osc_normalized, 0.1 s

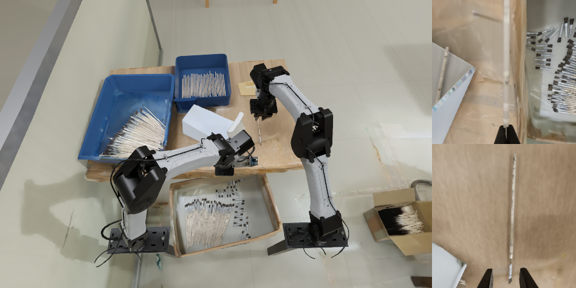R 456 -159 74, 4 3 -100, -2 -100 -3, 25. L 256 -3 57, 29 -4 -96, -96 5 -29, 3. Camera -102 25 861, 49 0 -87, -3 -100 -2

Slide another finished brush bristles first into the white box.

[0.000, 0.000, 0.000, -0.005, -0.001, 0.005, 0.46, 0.000, 0.000, 0.000, 0.005, 0.004, 0.001, 1.00]
